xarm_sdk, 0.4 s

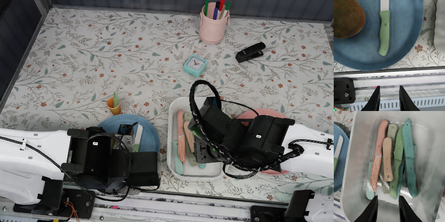R 152 -70 91, 37 27 -89, 23 -95 -19, 32. L 54 114 83, 19 -6 -98, -4 -100 5, 29. Camera -105 2 703, 50 4 -87, 9 -100 0
right.set_servo_cartesian([152.5, -70.1, 91.1, -168.1, -24.2, 8.9])
right.set_gripper_position(286)
left.set_servo_cartesian([54.2, 114.2, 82.5, 177.1, -11.2, -1.8])
left.set_gripper_position(260)

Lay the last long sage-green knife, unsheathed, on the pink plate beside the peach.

right.set_servo_cartesian([144.6, -70.6, 65.3, -172.7, -19.3, 11.6])
right.set_gripper_position(293)
left.set_servo_cartesian([59.3, 109.1, 88.9, 175.1, -11.7, -3.9])
left.set_gripper_position(247)
